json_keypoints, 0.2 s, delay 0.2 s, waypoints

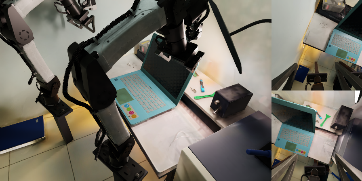R 280 -268 304, 48 0 -88, -5 -100 -3, 94. L 288 263 286, 43 -4 -90, 3 -100 6, 94. Camera -214 -503 632, 57 51 -65, 66 -75 0
{"right": {"points": [222.4, -268.5, 409.5, 282.9, -211.6, 305.8, 277.3, -325.4, 302.7]}, "left": {"points": [236.9, 267.5, 394.6, 290.1, 205.9, 289.6, 286.4, 319.6, 282.8]}}

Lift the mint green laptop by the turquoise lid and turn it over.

{"right": {"points": [260.3, -252.3, 397.6, 330.8, -183.1, 308.7, 283.7, -279.4, 269.7]}, "left": {"points": [324.1, 243.8, 348.5, 373.1, 164.4, 253.8, 339.2, 267.4, 218.6]}}
